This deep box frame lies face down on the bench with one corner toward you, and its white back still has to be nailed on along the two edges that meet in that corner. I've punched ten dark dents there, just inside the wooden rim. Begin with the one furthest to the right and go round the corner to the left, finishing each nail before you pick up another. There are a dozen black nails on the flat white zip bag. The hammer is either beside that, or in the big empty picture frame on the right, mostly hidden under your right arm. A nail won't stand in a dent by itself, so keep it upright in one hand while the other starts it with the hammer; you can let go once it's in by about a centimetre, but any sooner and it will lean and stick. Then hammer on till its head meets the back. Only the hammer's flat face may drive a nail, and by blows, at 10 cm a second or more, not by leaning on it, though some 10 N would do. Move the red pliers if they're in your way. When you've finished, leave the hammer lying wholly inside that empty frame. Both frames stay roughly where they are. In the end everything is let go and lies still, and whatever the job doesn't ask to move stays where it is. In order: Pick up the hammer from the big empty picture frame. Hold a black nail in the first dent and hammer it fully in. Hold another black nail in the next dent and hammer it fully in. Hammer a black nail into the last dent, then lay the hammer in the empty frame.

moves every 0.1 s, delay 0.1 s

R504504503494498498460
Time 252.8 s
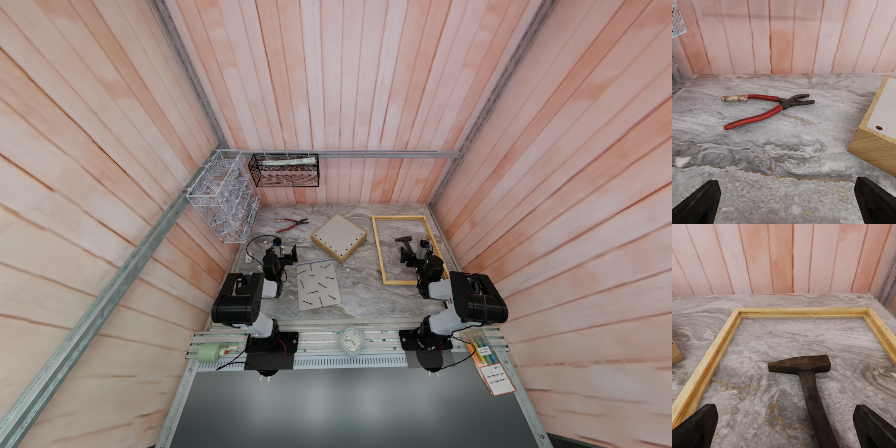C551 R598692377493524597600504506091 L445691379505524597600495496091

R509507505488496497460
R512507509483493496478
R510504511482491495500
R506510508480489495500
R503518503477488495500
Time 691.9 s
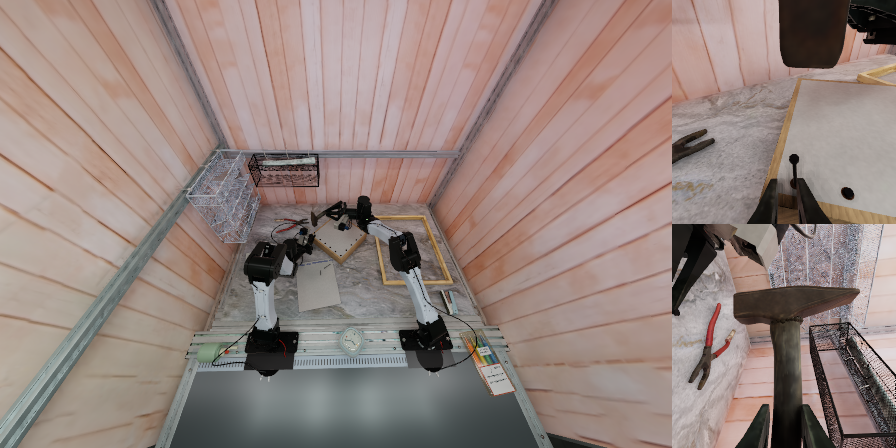C551 R494669414400501507499401510021 L475699398548519586587497452013

R497548498 L497468481507504499500
R497560499 L501448487514506498500
R496572500 L503425493523506497500
R496568499496500498490 L508421502526507497500
R497571498495500498490 L507424501526507497500
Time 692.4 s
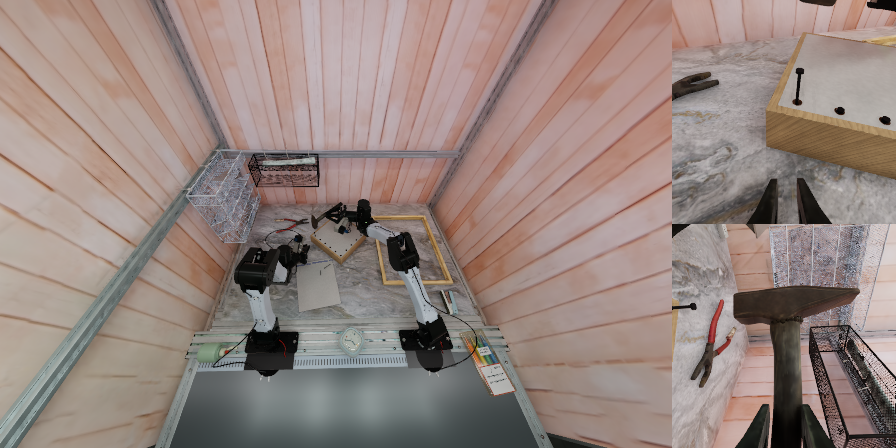C551 R494679414400500507500400507021 L469704387547532583588490454013

R498569497496500498490 L506428498524506498500
R498569498 L503427493524506498500
R498562497497500498490 L506428499525506498517
R498547497494501496490 L506427500525506499517
R498533497490501495490 L505430497523506499510
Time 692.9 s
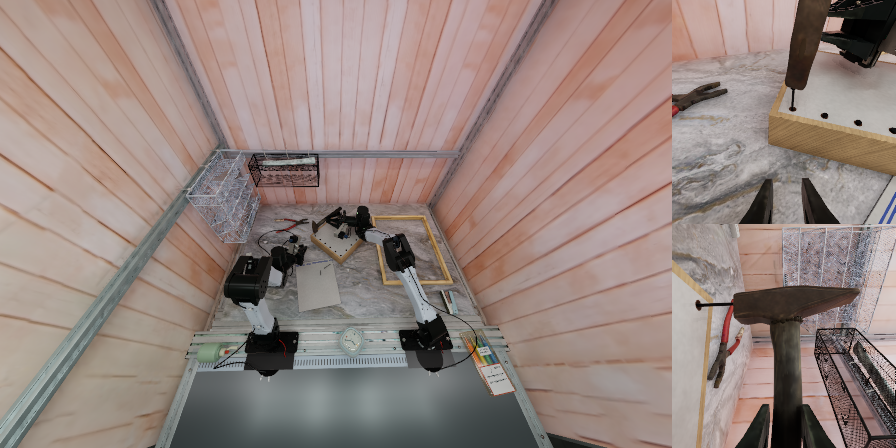C551 R493683414400497506503400502021 L466699383547531583588489454024

R498520498489502494490 L503428492523506500500
R499506498489502494490 L501425492524506500500
R499492497490502494490 L502427492523506500500
R499478497493501495490 L502431491522507500500
R498464497495501496490 L506438495522507501500
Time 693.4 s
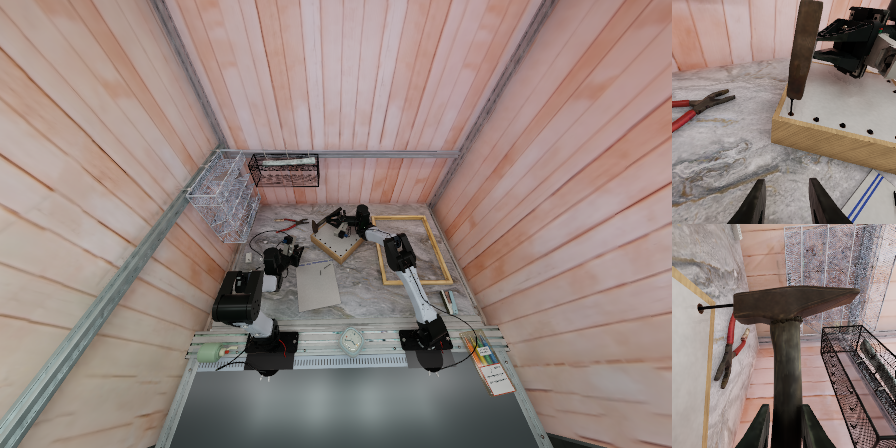C551 R493683414400501506500400508021 L463691377547529584588488454029

R498454497497501497490 L509445501522507501500
R498450497 L511450505521507502500
R498477498 L511450506522506502500
R497508498 L510448508523506502500
R497536499 L510446508524506501500
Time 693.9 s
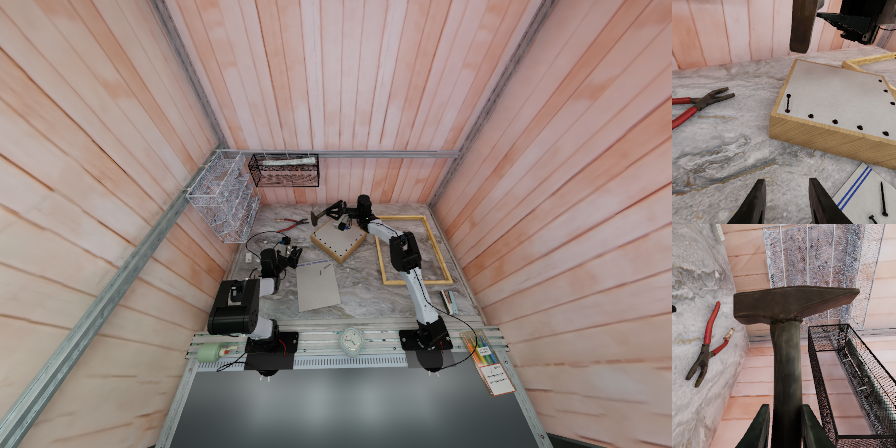C551 R494668414400503507498400509021 L462690374548530583588487454029

R496555499 L509447509523505501500
R496568500497501498490 L507450509522504501500
R496579500496501498490 L504457510519502501500
R496571499495500498490 L503467508515501501500
R496570498496500498490 L502477505511500501500
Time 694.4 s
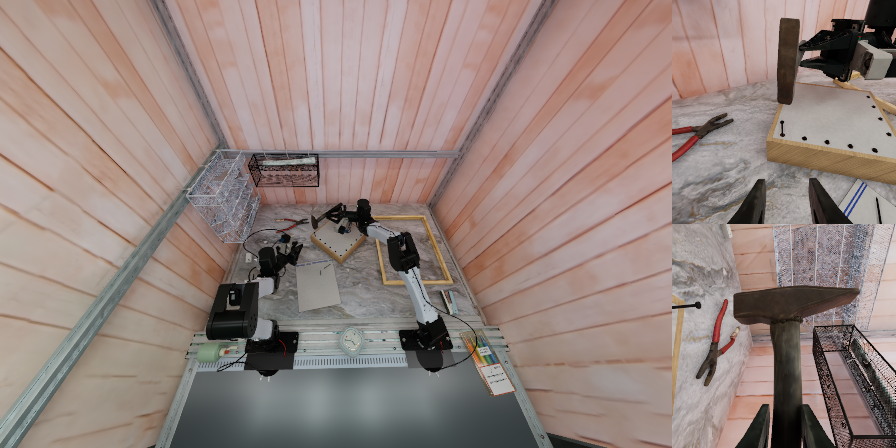C551 R494680414400502507498400508021 L464680376551519584586494449029

R497566498497500499490 L501484503508500501500
R497567498 L500488502506500500500
R498549497497501498490 L499492502505499500500
R498534497493501496490 L499495501
R498521497491501494490
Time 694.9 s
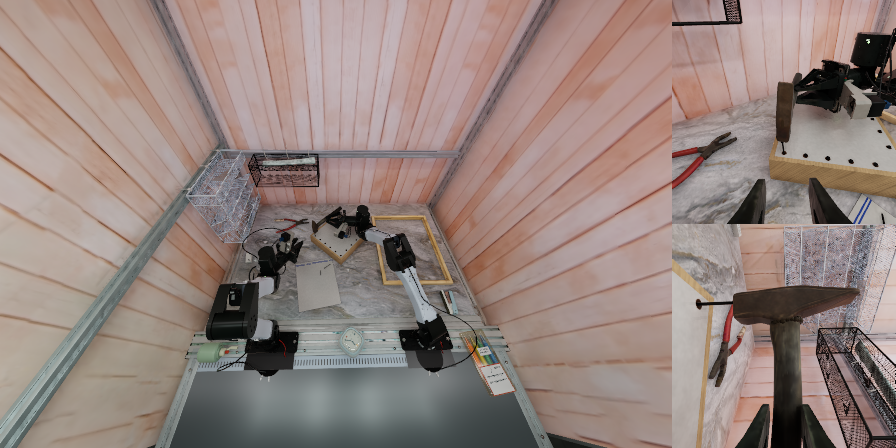C551 R493683414400498506502400503021 L464675377552512585585499448029

R498507496491501494490 L499503500
R498493496491501494490 L499505500
R498480496493501495490 L499505500
R498466496495501496490 L499505500
R498455496497501497490 L499505500
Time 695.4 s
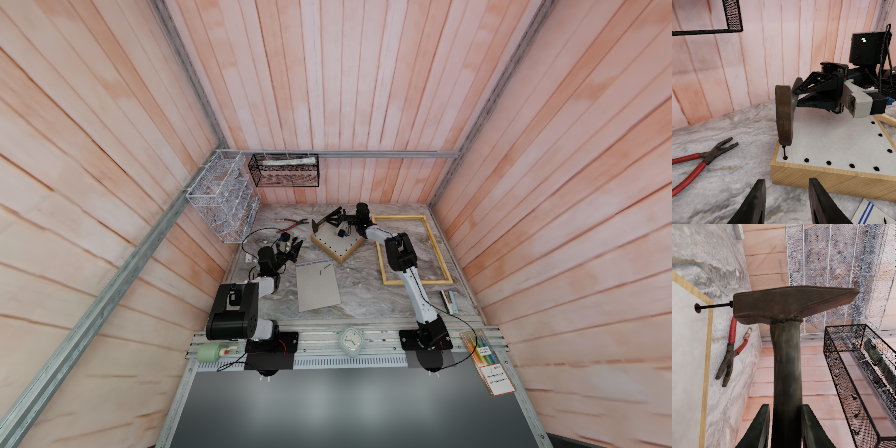C551 R494681414400503507497400509021 L464675377552511585585500448029

R498449496 L499505500
R497476497 L499505500
R497506497 L499505500
R496535497 L500505499
R496554498 L500505499
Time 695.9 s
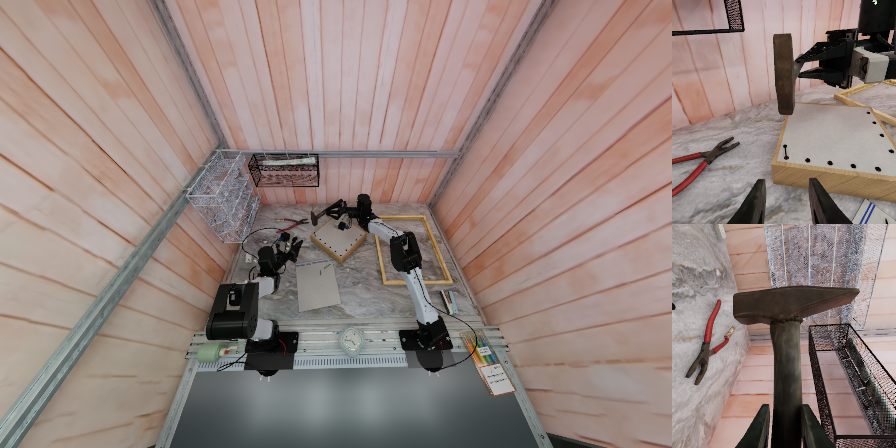C551 R494669414400504508497400509021 L464675377551512585586500448029

R496567499497500498490 L500504499
R495576499497500498490 L500504499
R496584499496500498490 L500503499
R496584498496500498490 L500502499
R497580497497500498490
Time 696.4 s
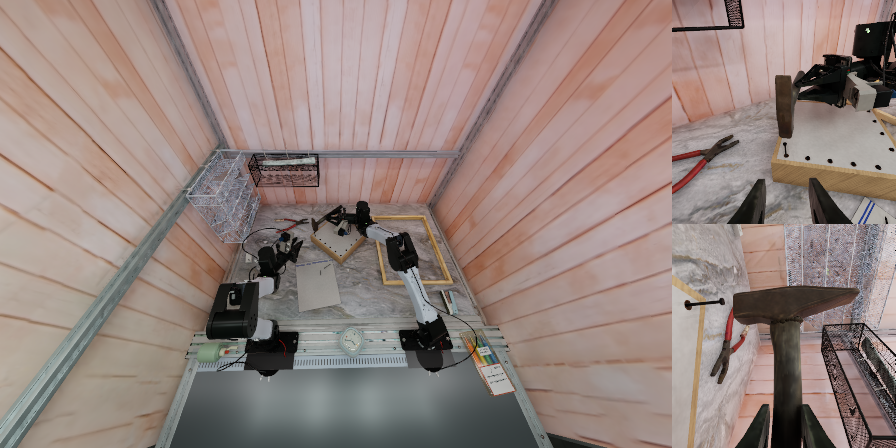C551 R494684414400503508497400508021 L464676377551512585586499449029

R497549496497500498490
R497534496493500496490
R497522496491501494490
R498508495491501494490
R498494495491500494490
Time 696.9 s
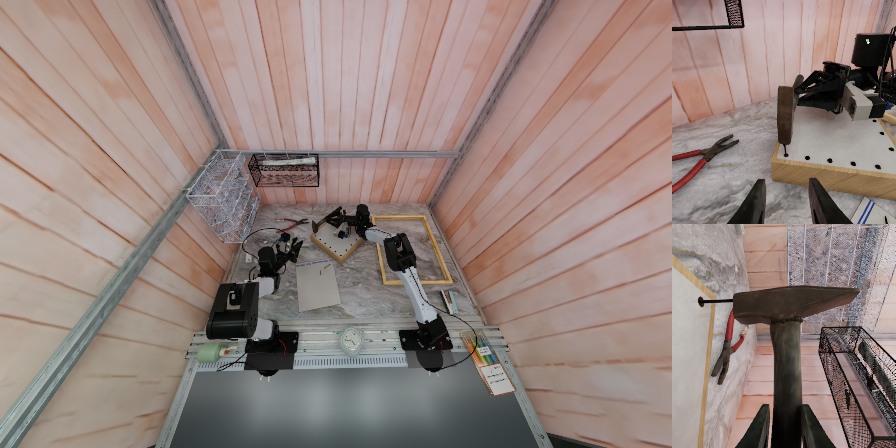C551 R493683414400502507499400504021 L464676377551512585586499449029

R498481495492500495490
R498466495495500496490
R497453495498500498490
R497444496
R496471496
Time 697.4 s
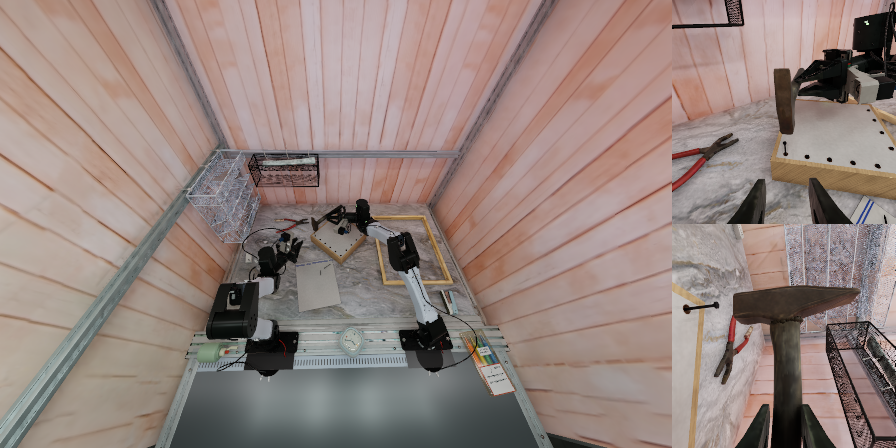C551 R494677414401507507494401512021 L464676377551513585586499449029

R496503496
R496535496
R496555497497500498490
R496567498497500498490
R495575499497500498490
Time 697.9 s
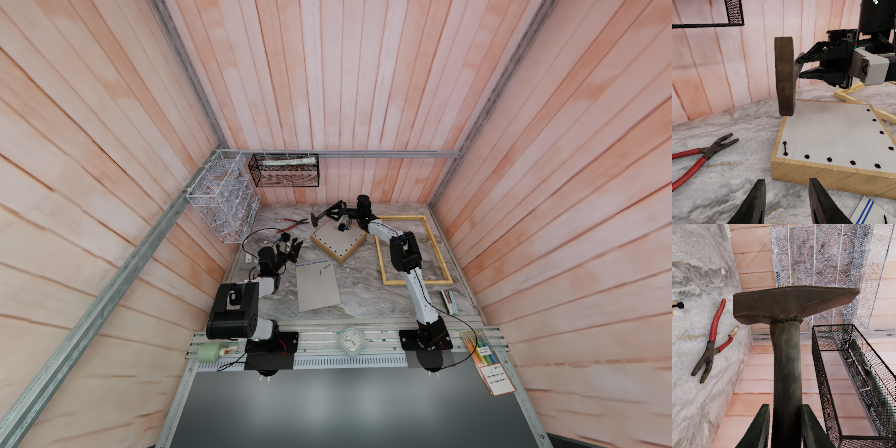C551 R494671414400505508496400508021 L464676377551513585586499449029

R495582499496500498490
R496584498496500498490
R496580497496500498490
R497550495497500498490
R497535495493500495490
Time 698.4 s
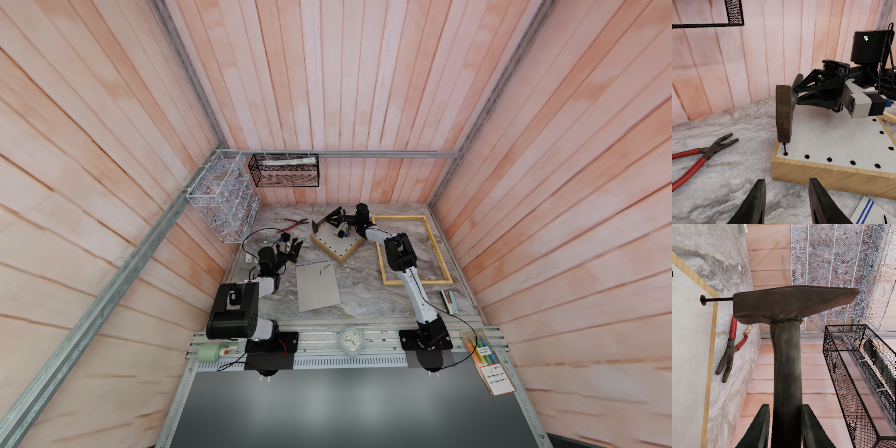C551 R493684415400502507499400503021 L464676377551513585586499449029

R497523494491500494490
R497509494491500494490
R497495494491500494490
R497481494492500494490
R497467494495500496490
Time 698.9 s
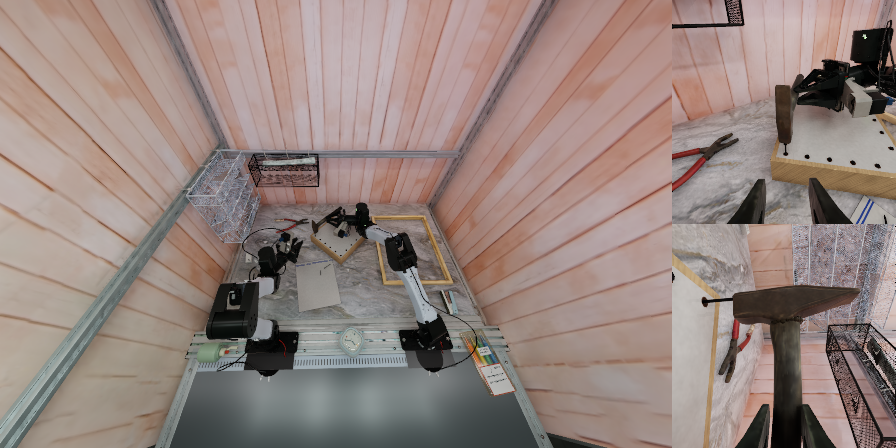C551 R494684414401507508494401509021 L464676377551513585586499449029

R497453495498500498490
R497444495
R496471495
R496503495
R496533496
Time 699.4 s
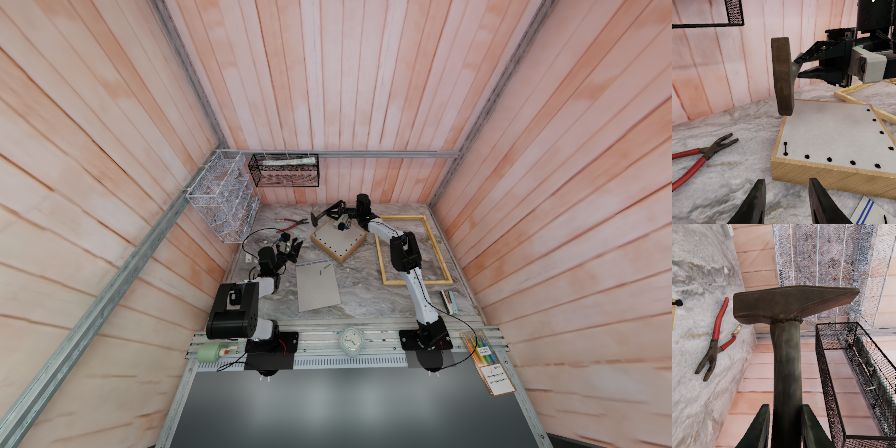C551 R494669414401507508494401509021 L464676377551513585586499449029

R495554497497499498490
R495566497497499498490
R495575498497499498490
R495584497496499498490
R496585496496499498490
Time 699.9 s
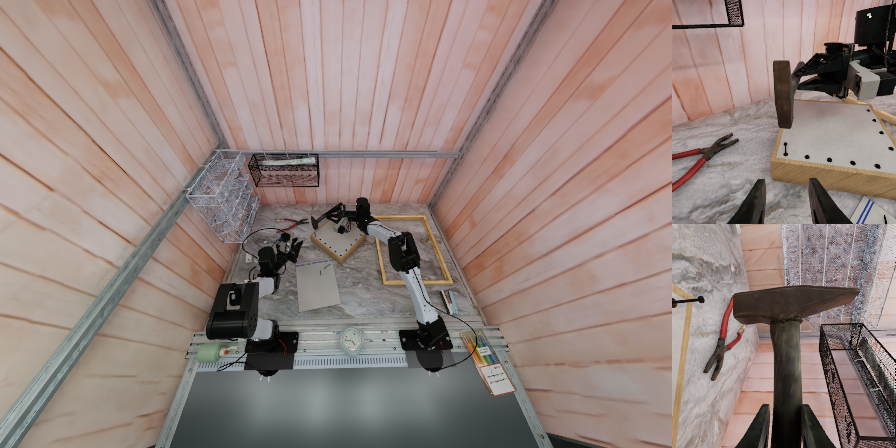C551 R494678415401507508494400507021 L464676377551513585586499449029

R496580495496499498490
R497550494497499497490
R497536493493500495490
R497523494491500493490
R497509493491500493490
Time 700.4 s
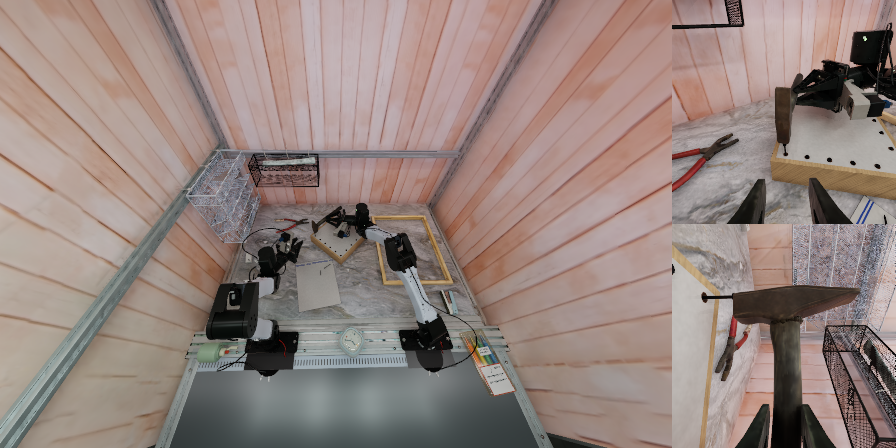C551 R493684415400504508496400503021 L464676377551513585586499449029

R497496493491500493490
R497485493493500494490
R497483494495500496490
R496475495498499498490
R496470495
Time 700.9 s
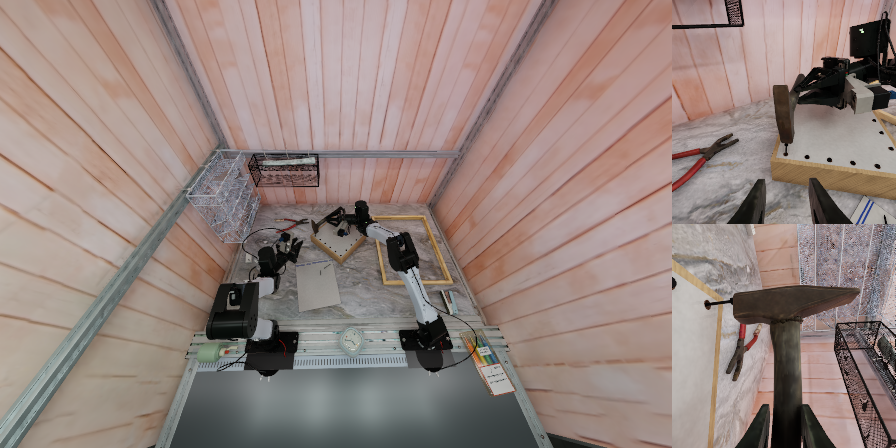C551 R494682414401511508490401512021 L464676377551513585586499449029

R496469495
R496470494
R496473494500499500490
R496477494
R496480494
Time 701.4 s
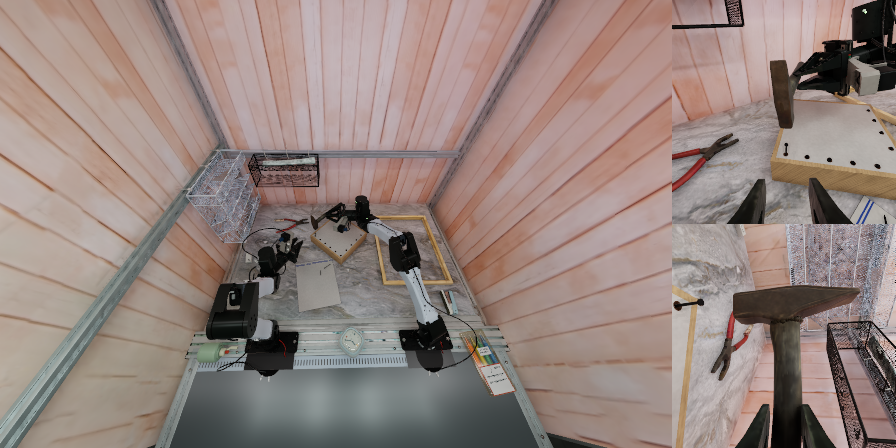C551 R494675415401511508490401512021 L464676377551513585586499449029

R496481495
R496480495
R496480494
R496482494
R496484494
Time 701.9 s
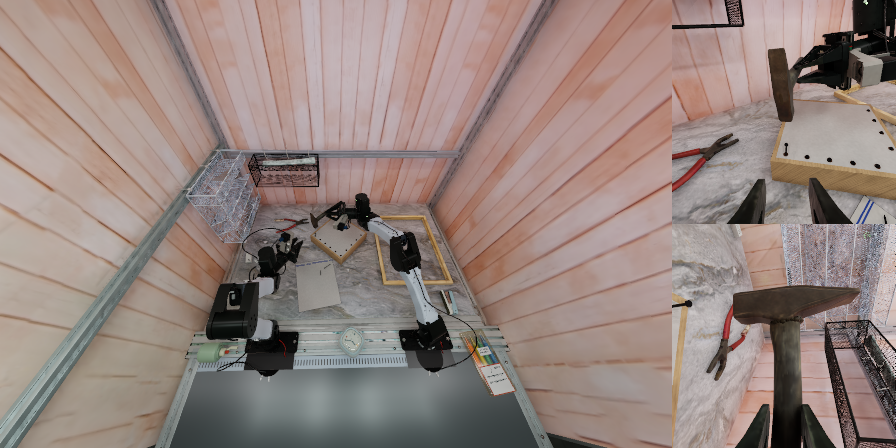C551 R494673415401512508489401513021 L464676377551513585586499449029

R496485494
R496486494
R496486494
R496486494
R496487495
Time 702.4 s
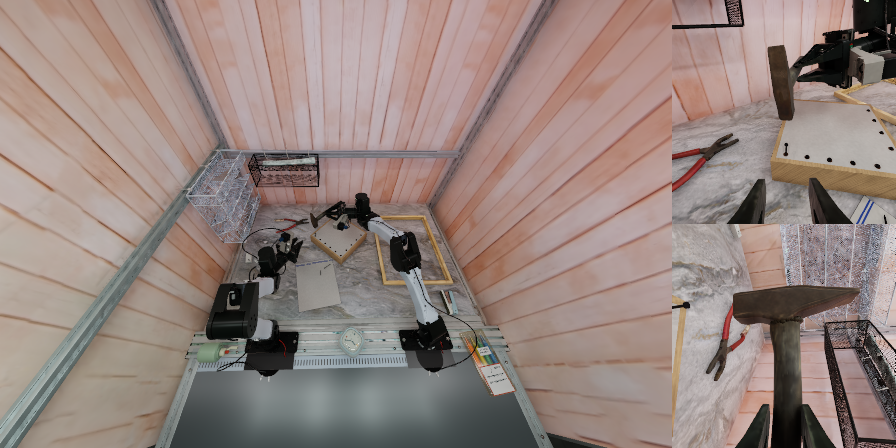C551 R493672414401512508489402513021 L464676377551513585586499449029

R498490496
R499495498
R501500500
R501504501
R501505501
